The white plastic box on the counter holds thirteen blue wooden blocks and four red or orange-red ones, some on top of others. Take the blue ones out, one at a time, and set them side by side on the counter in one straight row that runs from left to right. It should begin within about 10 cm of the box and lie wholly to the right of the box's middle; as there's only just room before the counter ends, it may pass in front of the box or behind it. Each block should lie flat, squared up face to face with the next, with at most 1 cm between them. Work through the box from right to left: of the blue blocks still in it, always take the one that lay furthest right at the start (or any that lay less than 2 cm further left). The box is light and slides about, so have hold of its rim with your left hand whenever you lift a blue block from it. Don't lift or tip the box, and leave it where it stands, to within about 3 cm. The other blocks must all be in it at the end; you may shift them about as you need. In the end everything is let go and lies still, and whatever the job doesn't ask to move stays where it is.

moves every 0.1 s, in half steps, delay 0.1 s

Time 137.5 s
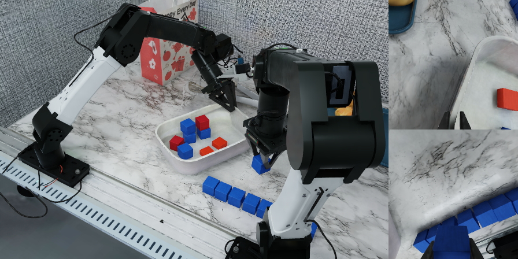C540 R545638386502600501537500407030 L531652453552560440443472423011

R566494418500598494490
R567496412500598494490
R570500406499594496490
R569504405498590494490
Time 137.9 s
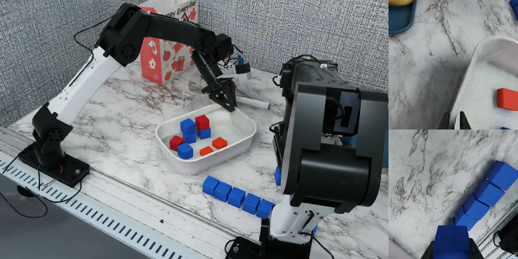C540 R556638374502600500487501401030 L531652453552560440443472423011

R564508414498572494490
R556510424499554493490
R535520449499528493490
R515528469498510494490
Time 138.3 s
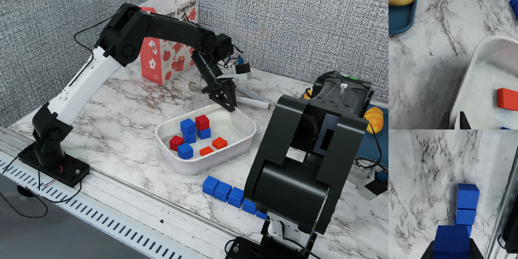C540 R566640362502600499450500413030 L531652453552560440443472423011

R504530486498498494490
R504526492500496494490
R506514495500496494490
R505506496500496494490
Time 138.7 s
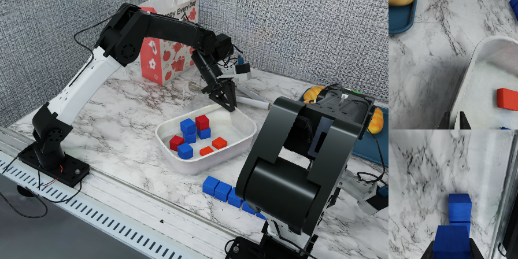C540 R565645361502600497450498413030 L531652453552560440443472423011

R506500498500496494490
R505500496500496494490
R503500495500496494490
R502500493499496496490
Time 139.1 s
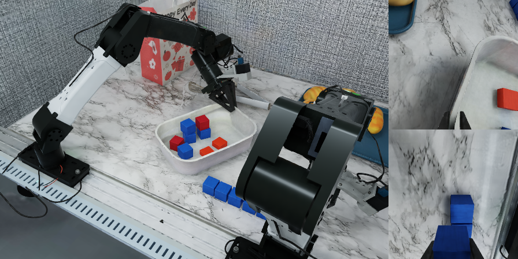C540 R566645361502600498451499413030 L531652453552560440443472423011

R502498493
R503498495
R502498496
R502500496
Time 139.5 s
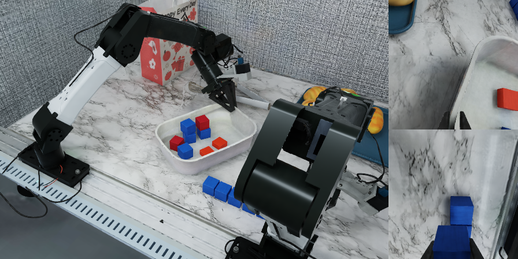C540 R566645361504600498452500412030 L531652453552560440443472423011

hold
hold
hold
hold
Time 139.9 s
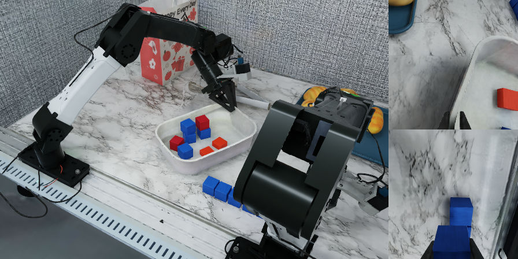C540 R566645360504600498452500412030 L531652453552560440443472423011

R522502489502500499490
R544504478505500496490
R558522464503500495490
R563540460503494495490
R539556478502490496490
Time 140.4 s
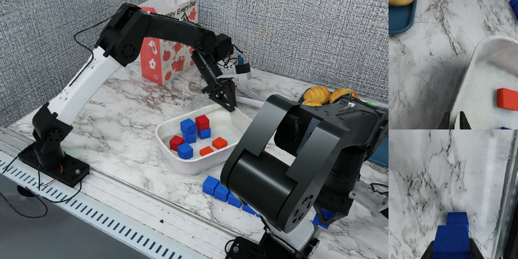C540 R573648354505600497447500415030 L531652453552560440443472423011

R519562497502488499490
R506552513503488497490
R506540516505492496490
R509526516506496495490
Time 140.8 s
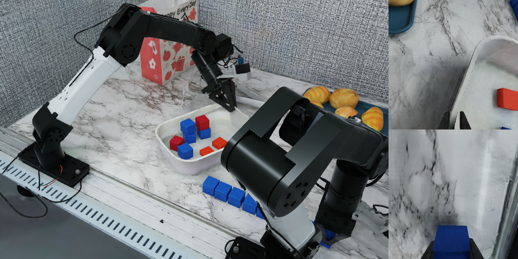C540 R573657351503600496451498413030 L531652453552560440443472423011

R509520514505498496490
R509512511
R509506511
R506502510
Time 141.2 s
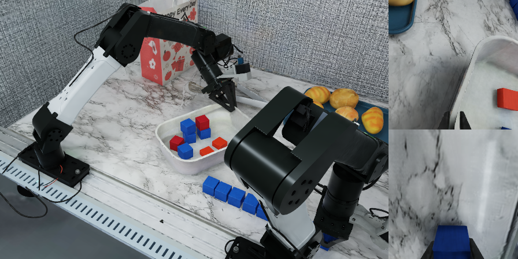C540 R573659352504600496451499413030 L531652453552560440443472423011

R505502509
R505502509
R505502509
R505502509
R502502506
R502502506
R502502506
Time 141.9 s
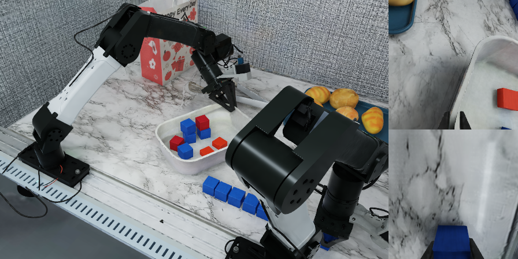C540 R573659352504600496452498412030 L531652453552560440443472423011

R502502506
R502502506
R502502506
R502502506
R502502506
R502502506
R502502506
R502502506503502500515
R502502506503502500515
R502502506503502500512
hold
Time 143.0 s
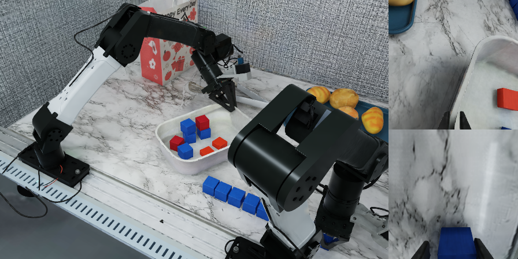C540 R575660353505600497452500412044 L531652453552560440443472423011

R496498498
R496498498
R488476492497500505500
R479454484494500508500
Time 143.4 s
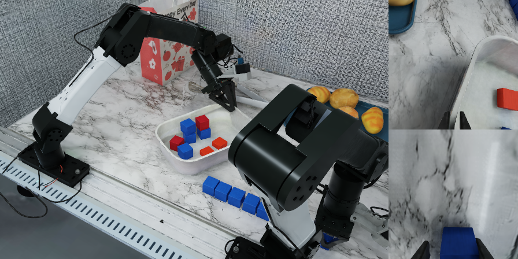C540 R574660353504600497452500412044 L531652453552560440443472423011

R481420503497490503500
R488396526500480497500
R472412547500466497500
R457438555496456498500
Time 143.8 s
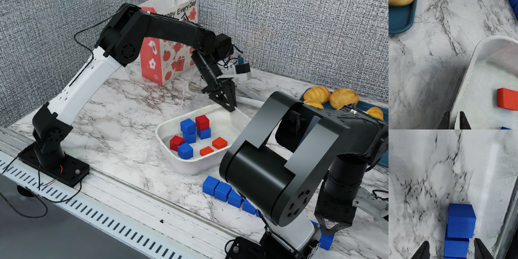C540 R573646358507600500462503408044 L531652453552560440443472423011

R441464558492446499500
R442470562493442498500
R446470572496434493500
R449470580499428490500
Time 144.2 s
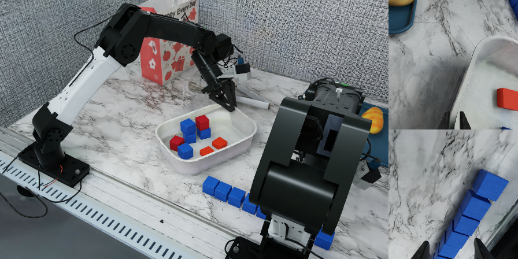C540 R561642370506600501497501400044 L531652453552560440443472423011

R449470582501422489500
R452472583501418489500
R449474582504414489500
R448476581505410488500
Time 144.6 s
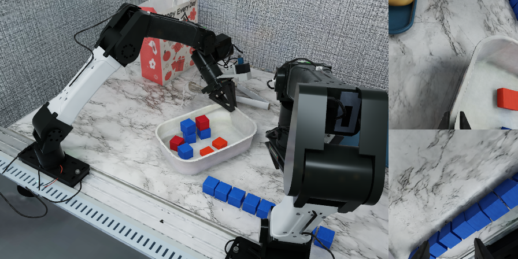C540 R550639382507600503538500408044 L531652453552560440443472423011

R444478579508406488500
R441478579509406489500
R437482577511404491500
R431482577511404491500
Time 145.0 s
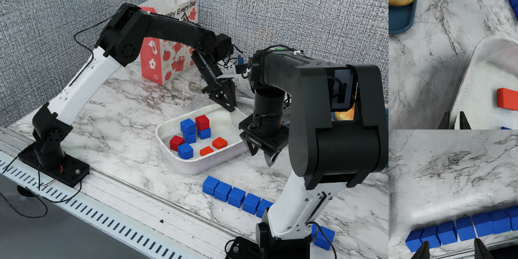C540 R538637392506599508576500435044 L531652453552560440443472423011

R424486575512402492500
R417486573513402494500
R410488571513400497500
R404490569512400498500
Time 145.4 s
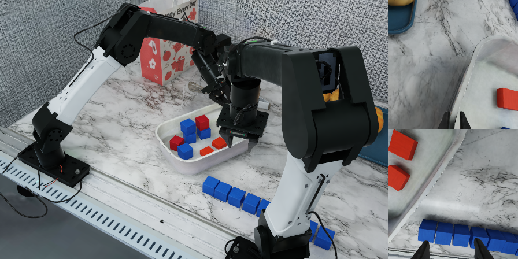C540 R525636401503599513598500478044 L531652453552560440443472423011

R396492572511400501500
R392492573511400501500
R390492575513404502500
R389490573513410502500
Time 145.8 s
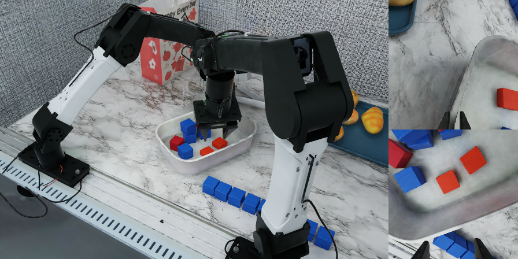C540 R509636410496599515597500525044 L531652453552560440443472423011

R404490566511432504500
R416490558511452504500
R449506538508472504500
R471522522505484503500
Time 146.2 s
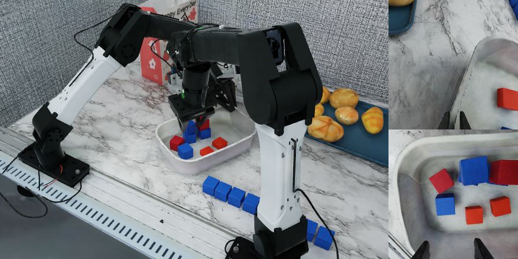C540 R497636418491598517586499551044 L531652453552560440443472423011

R488530510501490502500
R494534505500492500500
R494528505500494500500
R495518507
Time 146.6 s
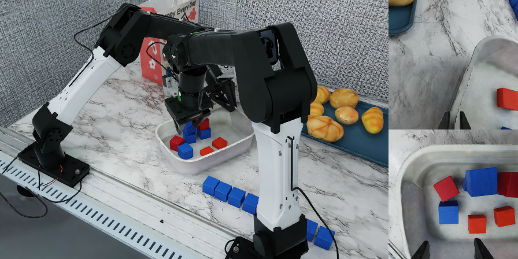C540 R496639418491598517585499552044 L531652453552560440443472423011

R494510508
R494508508
R495508507
R494508505
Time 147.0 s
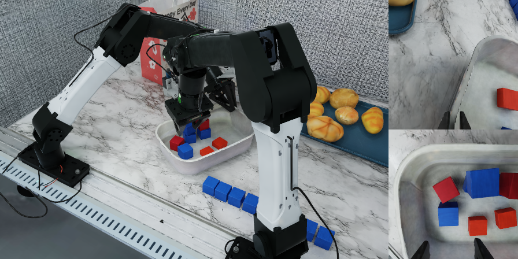C540 R496640418490598518585499553044 L531652453552560440443472423011

R495508504
R497508503
R498504501
hold
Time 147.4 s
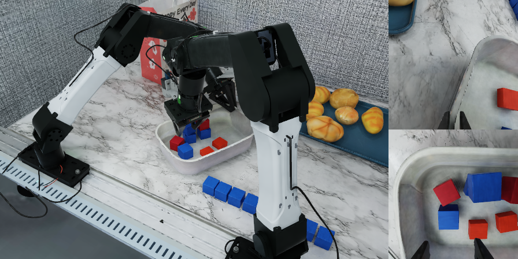C540 R496641419490598518584499554044 L531652453552560440443472423011

hold
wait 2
R495516504501500502500
R489530509504498502500
R491554505
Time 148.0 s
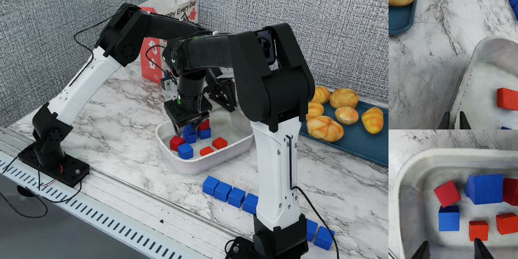C540 R495643419489598518584499554044 L531652453552560440443472423011

R493566504
R493560504
R491548511504498502500
R490534513505498503500
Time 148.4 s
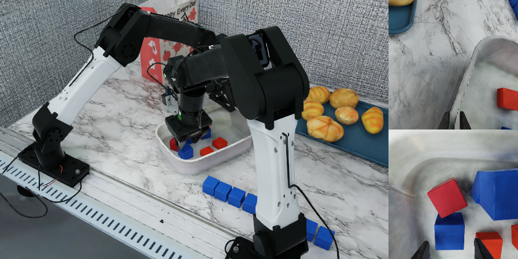C540 R496654418490598516584499555044 L531652453552560440443472423011

R491530511
R494526505
R495524504501500502500
R495514504
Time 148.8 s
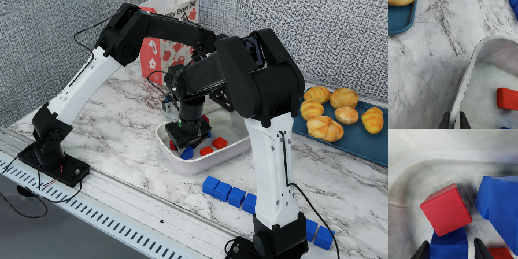C540 R495659418490598517583499555044 L531652453552560440443472423011

R495506504
R497500503
hold
hold
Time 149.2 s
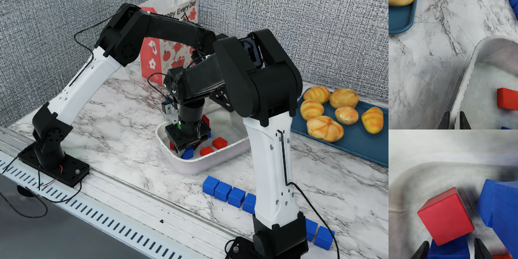C540 R495660419489598517583499555044 L531652453552560440443472423011

hold
R497500500500500500472
R499500498500500500472
R499500498500500500485
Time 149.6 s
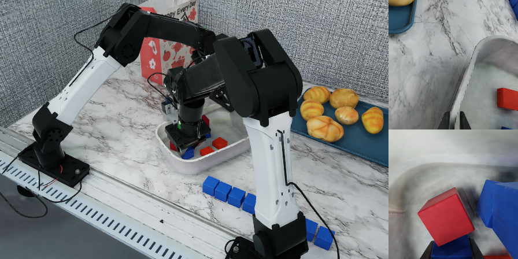C540 R495659419489598517583499555030 L531652453552560440443472423011

R500500500500500500486
R500500500500500500486
R500500500500500500486
R504480492496500498490
R509460482493500495490
R508420488496500495490
R504380499
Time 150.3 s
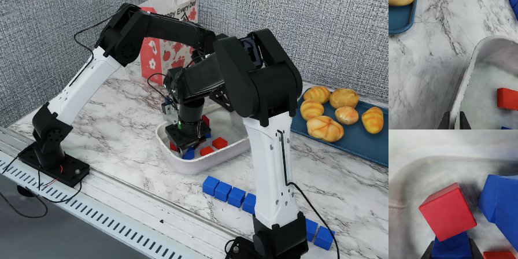C540 R496659416491599513583500556030 L531652453552560440443472423011

R533362496510526502490
R567364480513550502490
R605410450506574500490
R630456437497590497490
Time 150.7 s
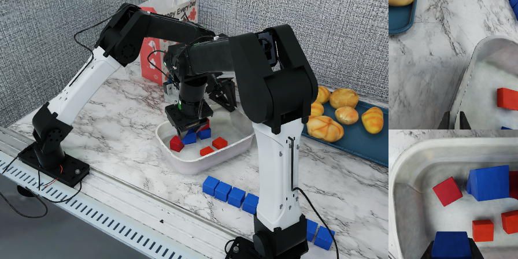C540 R500640415490597520590500543030 L531652453552560440443472423011

R632488436495598497490
R623494441496600495490
R612486450502602499490
R609480455506602498490
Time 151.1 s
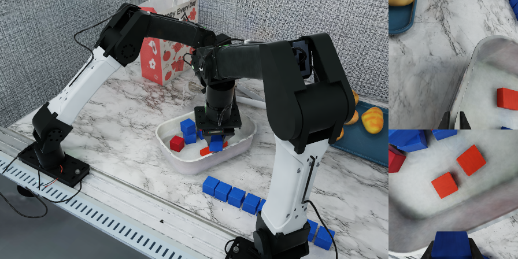C540 R518640406501598517600500498030 L531652453552560440443472423011

R606482455505604496490
R603484452503604495490
R599486447502602496490
R599486440502602496490
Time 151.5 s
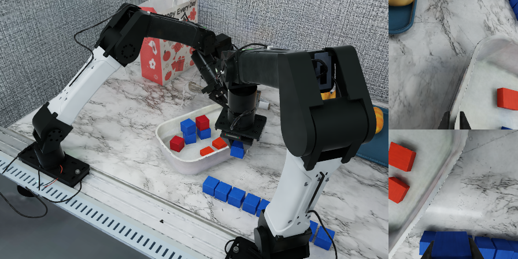C540 R532640400509598515587500451030 L531652453552560440443472423011

R595486433503602495490
R590486427502602493490
R585488418499602493490
R582488415499602493490
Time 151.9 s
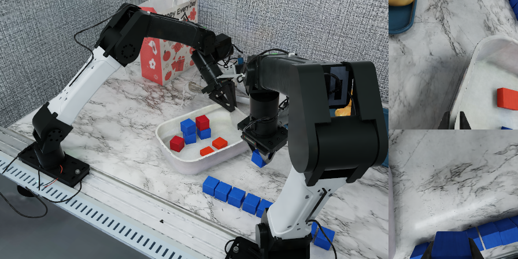C540 R545639391514598510553500415030 L531652453552560440443472423011

R580490406499602493490
R578490400499600493490
R578492394498600491490
R579494392498598491490
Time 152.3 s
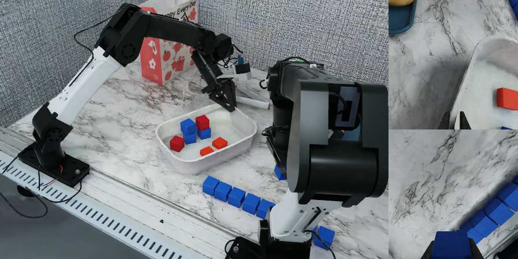C540 R557639379517599502505501400030 L531652453552560440443472423011

R577500390496590493490
R574504390496582493490
R565504403496560493490
R557506415496542493490
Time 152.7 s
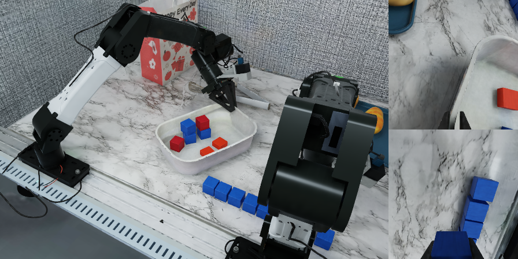C540 R570641364516599495459502409030 L531652453552560440443472423011

R536516443495520494490
R518526466495504494490
R507526484495496494490
R505522488495496494490
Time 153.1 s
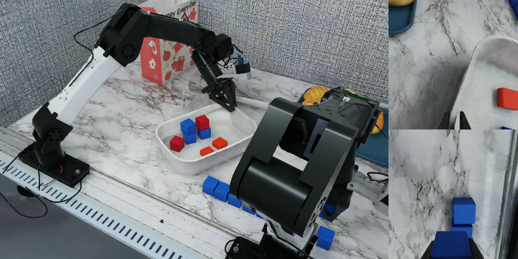C540 R573645357515599491450500413030 L531652453552560440443472423011

R508508491496498493490
R508502491496498493490
R508496491495498494490
R507496489495498494490
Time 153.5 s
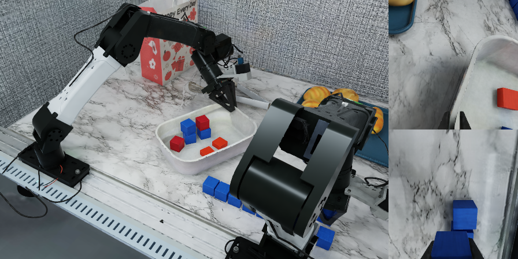C540 R573647357516598492451501413030 L531652453552560440443472423011

R505496488493498495490
R507496486493498495490
R505496488495498497490
R502496490
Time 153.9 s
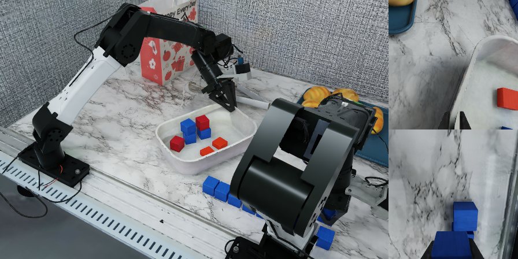C540 R573647357517598491452501412030 L531652453552560440443472423011

R501496492
R498498494
R499498496
hold
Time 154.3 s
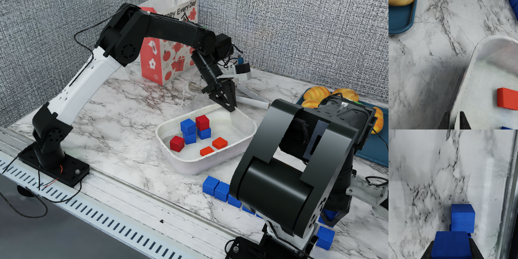C540 R574646356518598490453500412030 L531652453552560440443472423011

hold
hold
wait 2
R525502492505502496490
R548504483506502495490
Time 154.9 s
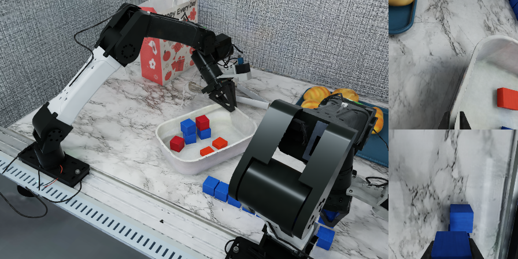C540 R574646355518598490452499412030 L531652453552560440443472423011

R562522468505500493490
R566540463502492496490
R539560480502488499490
R518566503503484500490
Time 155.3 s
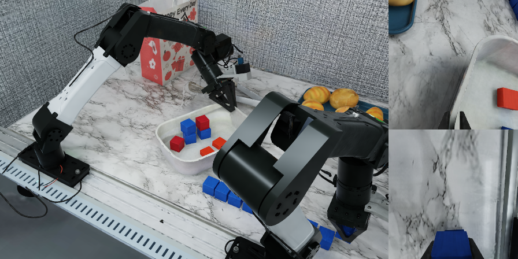C540 R582651346517598487446498416030 L531652453552560440443472423011

R505556522506484498490
R505544525507490496490
R509530523507494496490
R510522521506498498490
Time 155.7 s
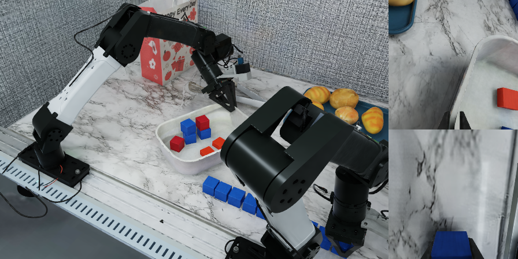C540 R580659346517598487451496413030 L531652453552560440443472423011

R507514518506498498490
R506508516506498498490
R503506513507500499490
R503504513
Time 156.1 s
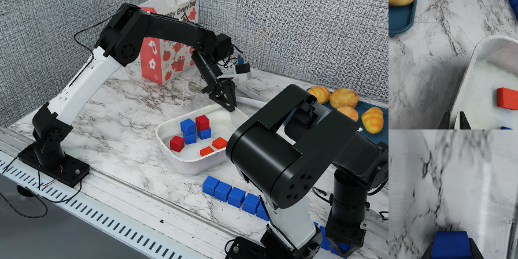C540 R581660347518598487451498413030 L531652453552560440443472423011

R502504512
R500504513
R501504510
R500504506
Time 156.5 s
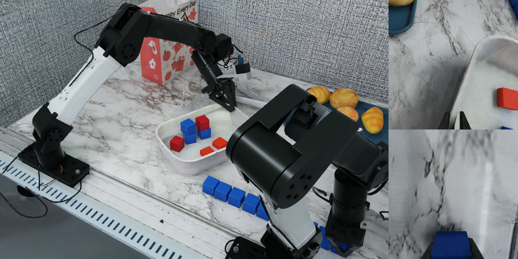C540 R581661348518598489452499413030 L531652453552560440443472423011

R500504503
hold
hold
hold
R498502501500500500515 L500500500500500500515
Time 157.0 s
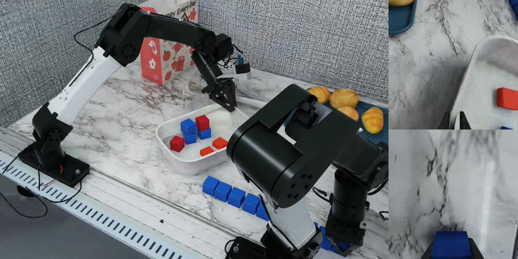C540 R581661348518598490452500412030 L531652453552560440443472423011

R498502501500500500515 L500500500500500500515
R500502500498500501512 L500502500502500499511
hold
R502496499 L500504503
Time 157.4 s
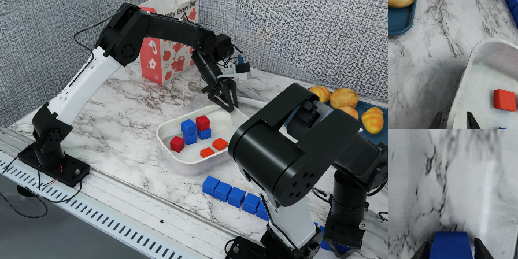C540 R581662348516598490452499412044 L531652453552559439444470423025

R503494500 L501502504
R497480497 L505478509
R495466494497500503500 L508458512
R493448495 L511428519509496495500
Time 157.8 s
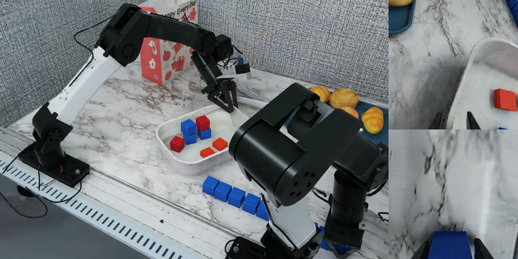C540 R581661348517598490452499412044 L531651453553559439444470423025

R495438497 L513410528514490491500
R493428498 L491430518510486494500
R492424499496500501500 L473440512512482495500
R482432513496496501500 L461462507513478494500
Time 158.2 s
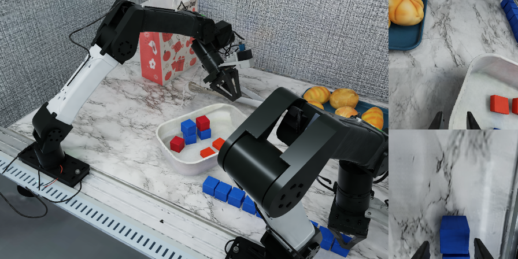C540 R582650350518598491452500412044 L531640454557559442446474420025

R473444523496492501500 L464478510516476494500
R465458533496488501500 L469490513519474492500
R466462537496490501500 L475490516522472489500
R467470541496492498500 L472490516525468489500
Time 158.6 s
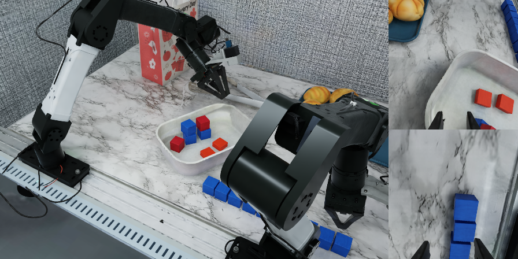C540 R577643357518598493461501408044 L522639450563560450454476414025

R468476543496492498500 L473484515527466488500
R465482545496490498500 L477480509529462488500
R466482550496488498500 L480478504531458487500
R465480558497486497500 L485480489529452488500
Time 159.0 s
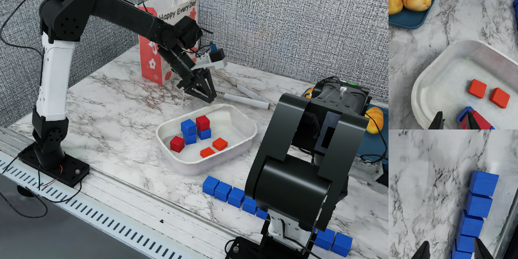C540 R570641366518598495472500404044 L513639447570563466468484407025

R465478564499484496500 L494482474528450490500
R460478570499480496500 L507480471528448490500
R458478575499478496500 L514478480528446490500
R457478579498474494500 L519478489526446491500
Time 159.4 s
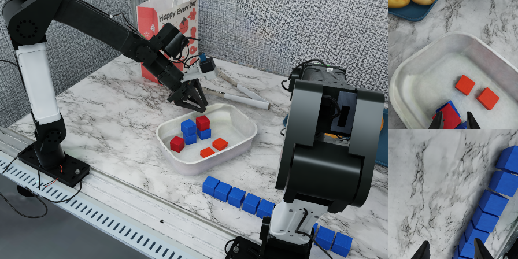C540 R562638379518598498487501401044 L509639435574565484484494401025

R455478580498472494500 L519480494525446492500
R455478583498470494500 L519480497523448491500
R455478583498468494500 L517480496522448492500
R456480582498468494500 L515480496523448493500
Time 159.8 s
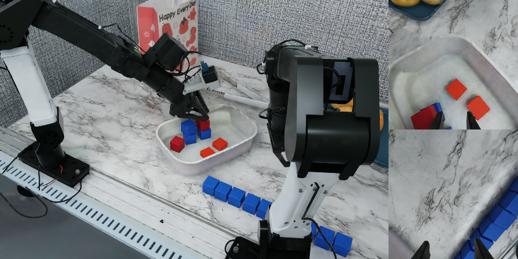C540 R552636394519598502505501400044 L510639427575567502501503400025

R456482582498466494500 L515478493523450493500
R456484582496464495500 L514478491523450493500
R456488582495462494500 L512480492523448493500
R454492581495462494500 L512480490526448496500
